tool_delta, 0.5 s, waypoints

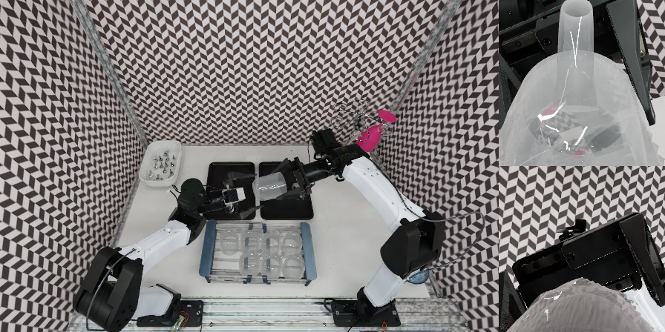R 78 588 401, -92 33 -18, 25 16 -96, 73. L 16 596 388, 97 -7 21, 22 51 -83, 91. Camera 887, 0 78 63, 100 0 0

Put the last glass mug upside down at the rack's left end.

R500500500500500500458 L509494505501502503501
